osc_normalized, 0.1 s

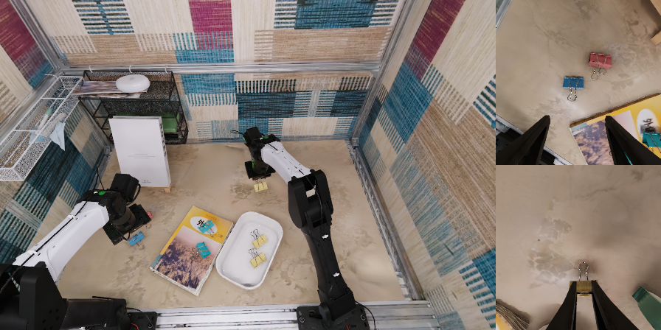R 485 -117 72, 24 5 -97, 23 -97 1, 19. L 259 305 115, 19 16 -97, 64 -76 0, 74. Camera -120 -75 884, 63 0 -77, -3 -100 -2

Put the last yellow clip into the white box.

[-0.146, 0.040, 0.060, 0.002, -0.009, 0.099, 1.00, 0.000, 0.000, 0.000, 0.000, 0.000, 0.000, -0.69]
